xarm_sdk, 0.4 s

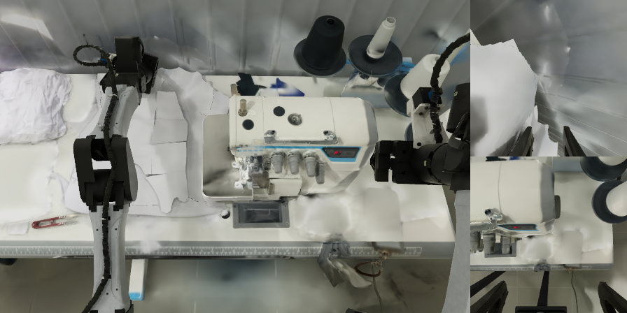R 275 -278 309, 46 0 -89, -2 -100 -1, 93. L 698 240 49, 77 -8 -64, 60 -28 75, 31. Camera -7 22 879, 45 -2 -89, 0 -100 2
right.set_servo_cartesian([275.1, -277.9, 309.3, -179.4, -27.1, -1.4])
right.set_gripper_position(850)
left.set_servo_cartesian([697.9, 240.2, 48.6, 130.2, -9.6, 75.8])
left.set_gripper_position(285)

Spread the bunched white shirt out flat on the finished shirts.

right.set_servo_cartesian([275.1, -277.9, 309.3, -179.4, -27.1, -1.5])
left.set_servo_cartesian([667.0, 243.6, 85.2, 132.4, -9.1, 76.2])
left.set_gripper_position(302)
